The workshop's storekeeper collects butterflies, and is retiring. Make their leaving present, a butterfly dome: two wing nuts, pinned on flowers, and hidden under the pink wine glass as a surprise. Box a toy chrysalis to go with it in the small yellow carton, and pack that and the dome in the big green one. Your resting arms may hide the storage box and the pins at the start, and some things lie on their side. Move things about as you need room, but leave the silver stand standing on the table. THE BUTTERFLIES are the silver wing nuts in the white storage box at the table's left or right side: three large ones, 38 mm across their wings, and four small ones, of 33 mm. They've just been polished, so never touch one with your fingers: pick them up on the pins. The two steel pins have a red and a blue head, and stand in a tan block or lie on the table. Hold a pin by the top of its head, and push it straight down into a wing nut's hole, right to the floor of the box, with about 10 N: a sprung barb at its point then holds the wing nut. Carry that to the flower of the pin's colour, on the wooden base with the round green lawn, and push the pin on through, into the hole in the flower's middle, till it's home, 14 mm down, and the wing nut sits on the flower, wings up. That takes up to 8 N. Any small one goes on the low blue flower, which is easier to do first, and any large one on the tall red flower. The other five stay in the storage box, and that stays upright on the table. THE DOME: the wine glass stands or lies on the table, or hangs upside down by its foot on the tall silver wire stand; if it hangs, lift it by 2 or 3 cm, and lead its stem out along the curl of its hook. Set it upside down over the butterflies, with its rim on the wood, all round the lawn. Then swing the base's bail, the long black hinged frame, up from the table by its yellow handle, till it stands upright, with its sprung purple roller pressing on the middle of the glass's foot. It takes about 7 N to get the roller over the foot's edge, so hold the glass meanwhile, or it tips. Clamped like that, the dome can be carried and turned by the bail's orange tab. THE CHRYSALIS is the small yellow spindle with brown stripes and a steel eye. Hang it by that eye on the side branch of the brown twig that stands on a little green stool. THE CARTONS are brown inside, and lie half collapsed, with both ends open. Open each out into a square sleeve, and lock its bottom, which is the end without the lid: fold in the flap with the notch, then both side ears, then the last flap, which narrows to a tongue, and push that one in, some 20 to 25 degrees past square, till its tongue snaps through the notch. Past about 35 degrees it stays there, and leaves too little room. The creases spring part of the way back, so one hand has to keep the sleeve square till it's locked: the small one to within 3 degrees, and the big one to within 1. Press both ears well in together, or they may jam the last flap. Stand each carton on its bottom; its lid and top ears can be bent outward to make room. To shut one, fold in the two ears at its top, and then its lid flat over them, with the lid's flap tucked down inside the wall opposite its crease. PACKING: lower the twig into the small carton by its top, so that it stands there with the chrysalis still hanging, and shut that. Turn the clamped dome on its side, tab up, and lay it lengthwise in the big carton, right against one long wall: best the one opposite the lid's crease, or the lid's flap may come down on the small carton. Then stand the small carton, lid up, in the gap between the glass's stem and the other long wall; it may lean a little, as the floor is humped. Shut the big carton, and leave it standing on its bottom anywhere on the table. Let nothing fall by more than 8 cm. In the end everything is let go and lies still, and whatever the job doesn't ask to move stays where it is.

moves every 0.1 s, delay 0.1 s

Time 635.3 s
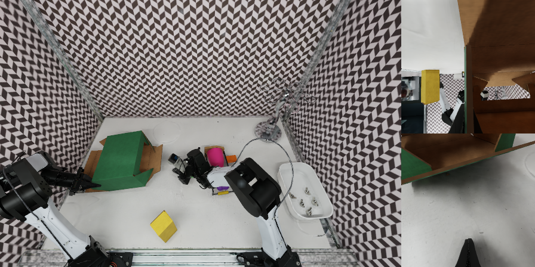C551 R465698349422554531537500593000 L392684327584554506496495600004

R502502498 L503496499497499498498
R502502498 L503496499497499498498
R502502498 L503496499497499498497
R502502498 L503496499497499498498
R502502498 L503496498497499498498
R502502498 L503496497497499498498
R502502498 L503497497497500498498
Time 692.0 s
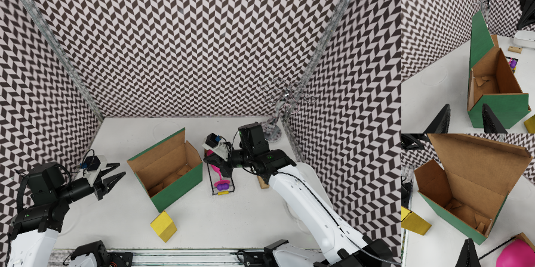C551 R502639329418551525530500595000 L433638321570530565565512425038

L507486500509505500500
L507487500509505500500
L507487499508506500500
L506487499509506500500
L506486499509506500500
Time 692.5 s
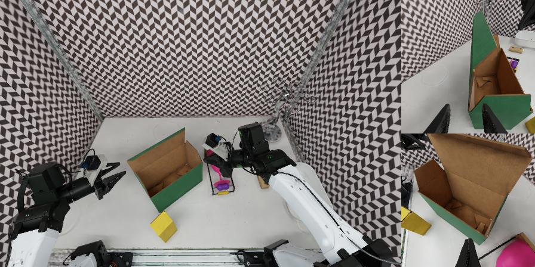C551 R502639329418551525530500595000 L433638322569530566566512425038

L507486498509506500500
L508486498509506500500
L507486498509506500500
L506486499509506500500
L507486499509506500500
L507486498509506500500
L507486498509506500500
L507486499509506500500
L507486498509506500500
L507486498509506500500
L507486499509506500500
L507486499509506500500
L506486499509506500500
L507486499509506500500
L507486498509506500500
L507486498509506500500
L507486499509506500500
L507487499508506500500
L509488499507506500500
L510488500507506500500
L509488500507506500500
L507487500508506499500
L506486500508505499500
L507486499508506499500
L507486499508506500500
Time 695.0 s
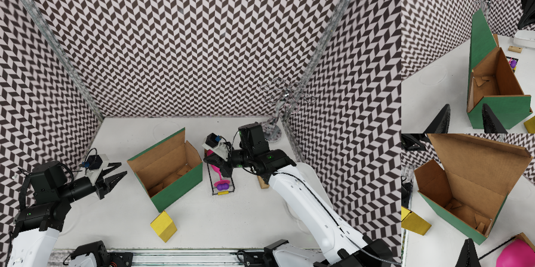C551 R502639329418551525530500595000 L434639322570531565565511425038

L507486499509506500500
L507486499509506500500
L507486499509506500500
L507486499509506500500
L506486499509506500500
L507486499509506500500
L507485499509506500500
L507485498509506500500
L507486499509506500500
L507485499509506500500
L507485499509506500500
L507486499509506500500
L507485499509506500500
L507485499509506500500
L507485498509506500500
L506485499509506500500
L507486499509506500500
L507485498509506500500
L507485498509506500500
L507485498509506500500
L507485498509506500500
R489500494 L514481502510508503500
R478499489501501500500 L521476505511510507500
R470499486501503500500 L524477509511509506500
R468499486501505501500 L521477512512506505500
R482500494501507501500 L513480509512504502500
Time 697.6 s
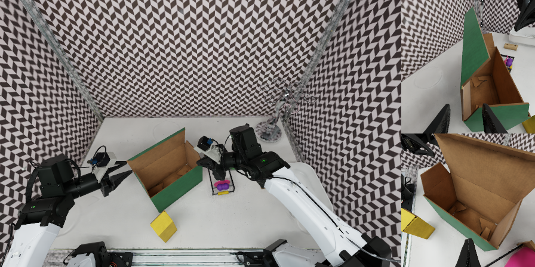C551 R493639324417551523527500596000 L439639323572535560559513421038

R486499497501508501500 L512480510512503500500
R487498498501508501500 L512481511512503499500
R485498495501507501500 L513482510511504499500
R489499496501505501500 L511484507510504499500
R493500499502506501500 L508484505510504498500
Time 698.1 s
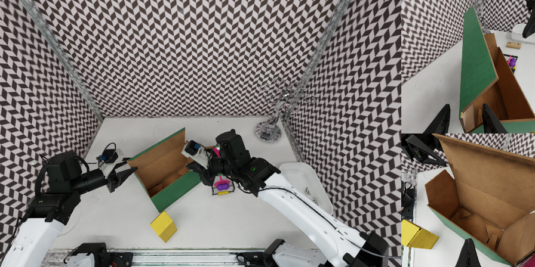C551 R486638322418551527531500595000 L442639326571536561560515421038

R494501499501506501500 L507483502510504498500
R492501497501504501500 L508483501510505498500
R492500497501504501500 L508482500509505498500
R493500498502504501500 L508483499509505498500
R493500498502504500500 L508483499509505498500
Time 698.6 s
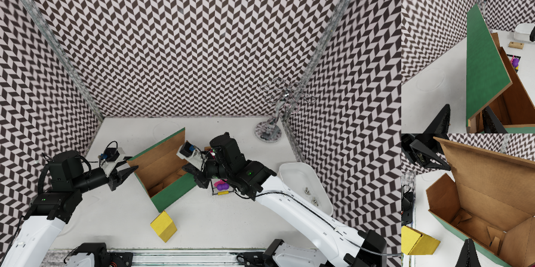C551 R483638320419551529534500594000 L442640328570536562561515422038

R493501498501504500500 L508483499509506498500
R496502500501503500500 L508483499509506498500
R498501502501503501500 L508483498509506499500
R499501503 L508483498510506499500
R499501502 L508483499509506498500
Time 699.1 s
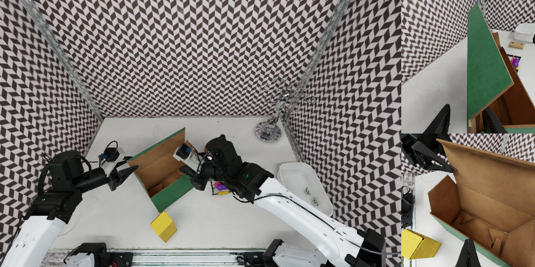C551 R481638319420551531536500593000 L441640328570536562561515422038

R499502502 L508483498509506498500
R499502501 L508483498509506498500
R499502501 L508483499509506499500
R499502501 L508483498509506499500
R499502501 L508483498509506498500
R499502501 L508483498509506498500
R500503500 L508483498509506498500
R500503500 L508483498509506499500
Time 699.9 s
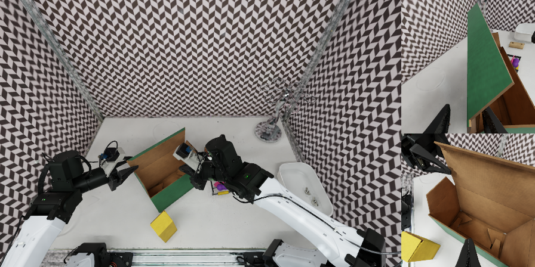C551 R481638320420550532537499593000 L441640328570536562561515422038

L508483498509506498500
L508483498509506498500
L508483498509506498500
L508483498510506499500
L508483498510506499500
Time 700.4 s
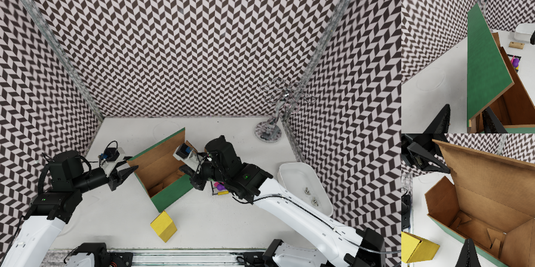C551 R481639320420550533537499593000 L441640328570536562561515422038

L508484498509506499500
L508485498508506498500
L508485498508505498500
L507485498508505498500
L507486497508506499500
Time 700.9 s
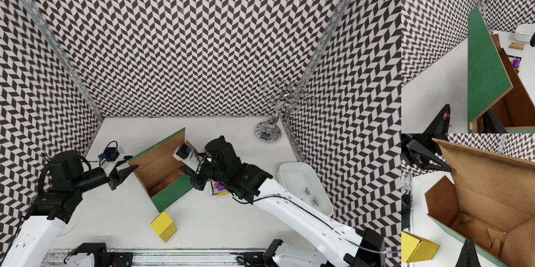C551 R481639320420550533537499593000 L442639328570535562561517422038

L507487497507505499500
L507487497507505499500
L507487497507505498500
L506487497507505499462
L506487497507505499462
L506487497507505499484
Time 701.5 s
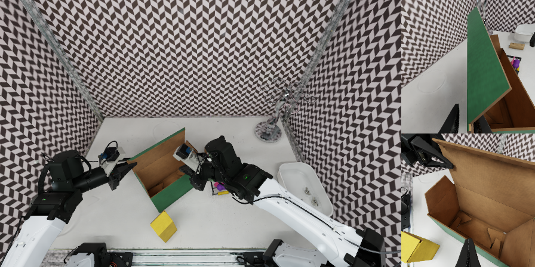C551 R481639320420550533537499593000 L442639328570535562561517422004

L506487497507505498500
L506487497507505498500
L507487497507505499500
R486505500 L504488500502505495498
R472510500 L500490504497504492498
R468512502 L500491505495504490498
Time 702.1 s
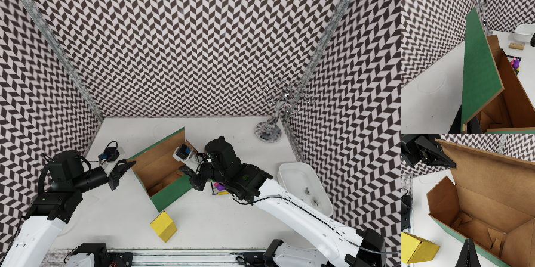C551 R478638318419549532536499593000 L441639328571534562561515422004

R464517506 L499489505492504488498
R463515508 L500492505489504487498
R466507507501502502500 L502492502490505487498
R464505504502502502500 L506492498493506490498
R463504502502503503500 L508493494496507493498
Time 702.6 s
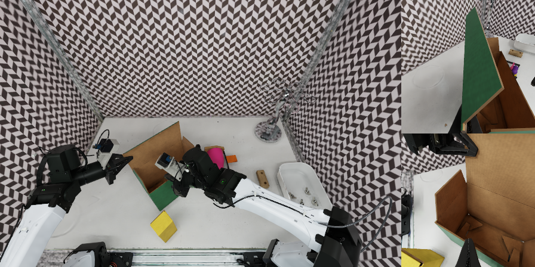C551 R465648317420553530535500594000 L438639333572534560565499424004

R469501502502503503500 L509495493498507495498
R469501498501503503500 L508495493499506495498
R470499496501503502500 L507495494499506496498
R466495490502502502500 L507495494499506496498
R466496487501502502500 L507495495500506496498
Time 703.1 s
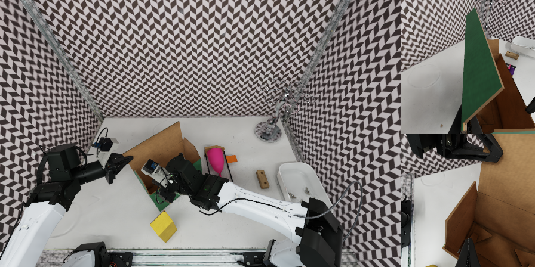C551 R453650312420551530535500594000 L439639332573534559564496423004

R468497487501503502500 L507495495500505497498
R469497488500503501500 L507495495500505497498
R467497485 L506495495500505497498
R465496482 L506495496500505497498
R474499486 L506495496500505497498
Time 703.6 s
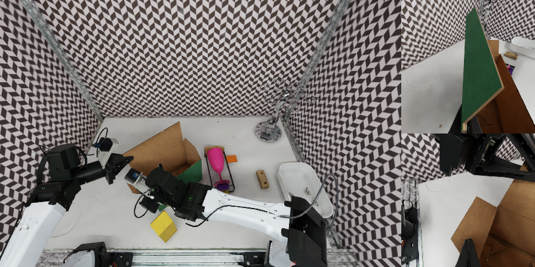C551 R442648305420550532536498593000 L439639332574534558563496423004

R484504494 L506495496500505497498
R501494506 L506495497500504497498
R511481513499502499500 L505495497501504497498
R516474516 L505495497501504498498
R526473523 L506495497501504498498
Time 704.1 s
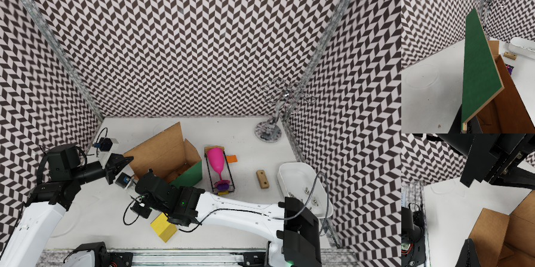C551 R441647304420551532536499593000 L439639332574534558563495423004

R533477526 L506495497501504498498
R534485525 L505495497501504498498
R534498523501497498500 L505495497501504498498
R534509521500496496500 L505495497501504498498
R535515522500496496500 L505495497501504498498
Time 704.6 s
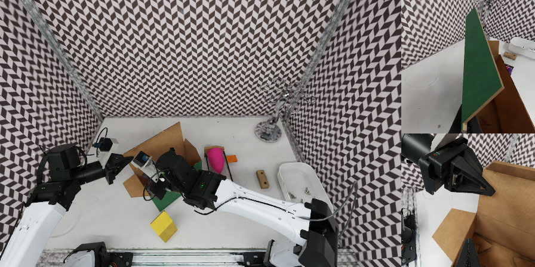C551 R454639316420548536541500591000 L439639332574534558563495423004

R526510515500496497500 L505495497501504498498
R525508515501495498500 L505495497501504498498
R525506517501494499500 L505495497501504498498
R529509520501494499500 L505495497501504498498
R524507518501496499500 L506495497501504498498
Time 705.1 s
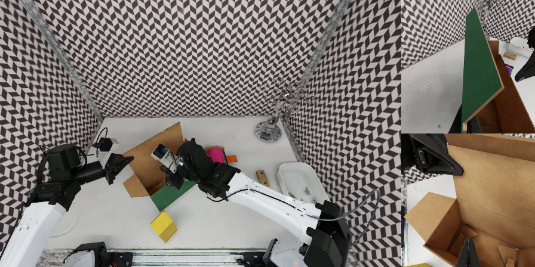C551 R467644326421551536541500591000 L439639332574534558563495423004

R519505512501495500500 L505495497501504498498
R515503508502494500500 L505495497501504498498
R514503508502494500500 L504495497501504498498
R514501509502496501500 L505495497501504498498
R511501507502496501500 L505495497501504498498
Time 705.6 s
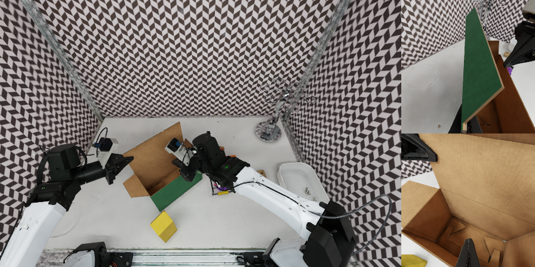C551 R473646331422551535541500591000 L439639332574534558563495422004

R508501504501496501500 L505495497501504498498
R507499504502496501500 L505495497501504498498
R506499504502496501500 L505495497501504498498
R507500505501497500500 L505495497501504498498
R507500505501497500500 L504495498501503499498
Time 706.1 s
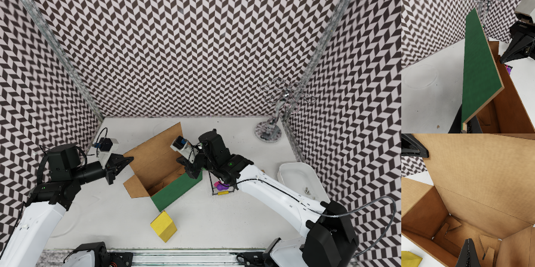C551 R477647334421551534540500592000 L439639332575534557562494422004

R505500503501497500500 L503495499502502499498
R503500501501497500500 L502495499
R501500500501497500500 L501495499
R501501500 L502495499
L502495499
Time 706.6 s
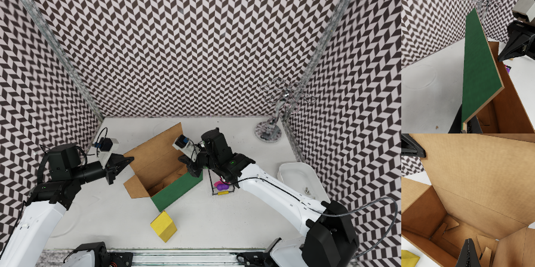C551 R478647335421550534539500592000 L440639332576533556562493421004

L502495499
L502495499
L501495499
L501496499
L501496499
L502495499
L502495499
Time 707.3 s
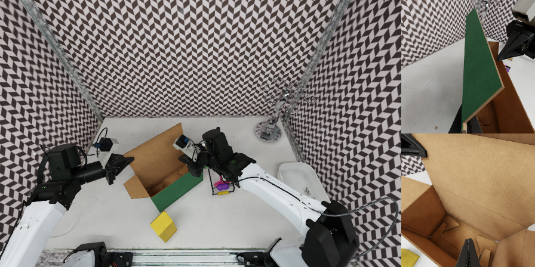C551 R478647335420550533537499593000 L440639331576533556561493421004

L501496499
L501496500
L501495500
L501496500
L501496500
L501496500
L501495499
L501495500
L501496499
L501496500
L501495500
L502496499
L502496500
L501496500
R515504512 L501496500
R529507524 L501495500
R536507529 L501495500
R532505523 L501496500
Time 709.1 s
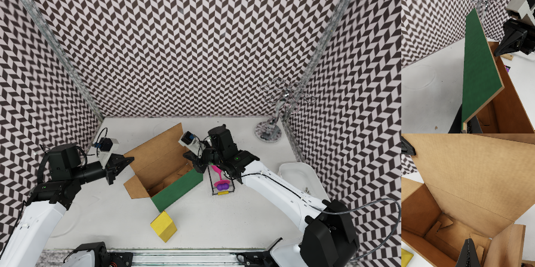C551 R487648343421550537542499591000 L440639331576533556561493421004

R525501516500495499500 L501495500
R524497518501495499500 L501496500
R528495522502496499500 L501496500
R529494524502497499500 L501495500
R529495522502497499500 L501496499
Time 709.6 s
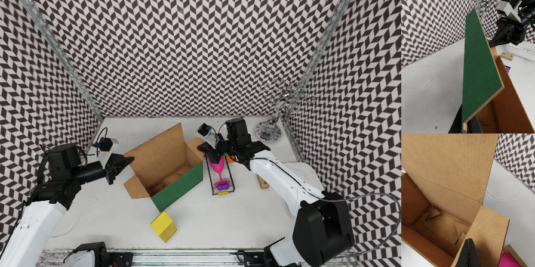C551 R499650352421550534540500592000 L440639332576533556561493421004

R528497519501497499500 L501496499
R528502511493500502507 L501496499
R528506505486503505507 L501495499
R528508498479506509508 L501496499
R527507495475508511505 L501495500
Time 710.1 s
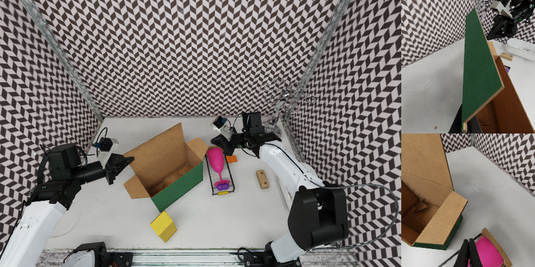C551 R511652359422552536545506589003 L440639331576533556561493421004

R527507493472510513506 L502493500504502500498
R527509492470511513505 L502491500505502500498
R527510492469511514507 L502489500506502500498
R527510492468511514505 L502487500507502500498
R526509492469512514507 L502487501507502500498
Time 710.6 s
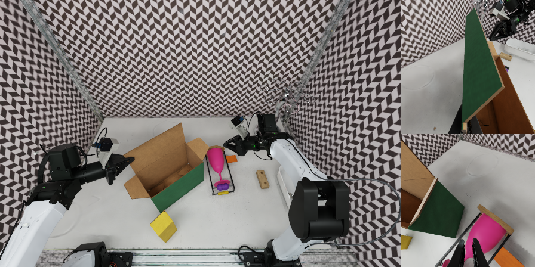C551 R527659359421553532557541571014 L440638331577533555560492421004

R526507492469512514505 L501488501507502500498
R526506492469512515506 L501488501507501500498
R526506493469512515500 L501488502507501500498
R526507492469513515507 L501488502507501500498
R524507491469513515505 L500488502507501501498
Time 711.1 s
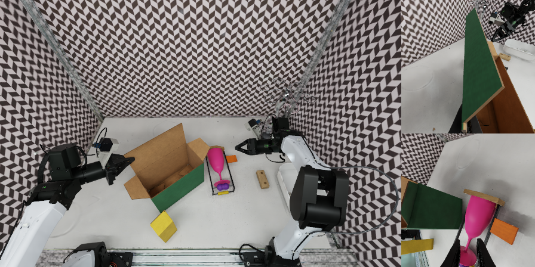C551 R541665359420552529560570540023 L440638331577532555560492420004

R520509493471512515507 L501489502507501501498
R517512495473511514505 L501489502507501501498
R510521497480507511507 L501489502506501500498
R504528499487503508505 L500489502506501500498
R498534501493500506507 L500489502506501500498
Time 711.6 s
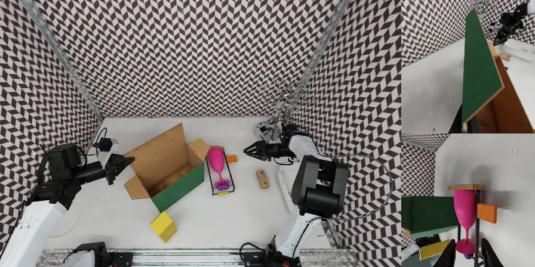C551 R550675359418551527556582511034 L440638331577532554559492420004

R495539503497499505505 L500489502506501501498
R495527501498500504500 L501489502506501501498
R495512501500500504500 L501489502506500501498
R495498501501500503500 L500489502506500501498
R495494501500499504500 L500489502506500501498
